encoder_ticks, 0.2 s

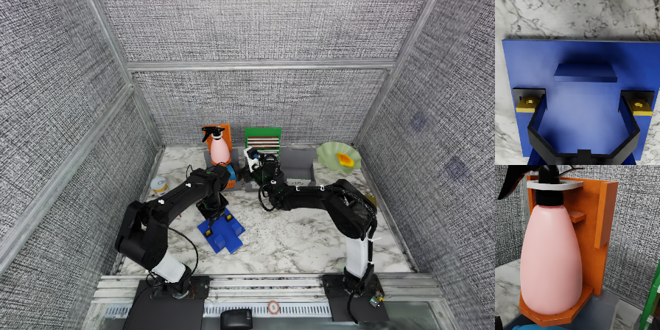R joints 44 113 66 48 6 -2, 424 85 233, 79 62 2, 61 -79 6, 92. L joints -26 88 64 -65 1 -65, 236 192 100, 0 -1 -100, 64 -77 0, 15. Camera -156 56 856, 66 1 -75, -1 -100 -2
2549,3337,2795,2600,2114,2027,92,1756,3054,2773,1310,2058,1303,15

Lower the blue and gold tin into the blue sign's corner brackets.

2549,3337,2795,2600,2114,2027,93,1756,3053,2775,1308,2058,1303,0
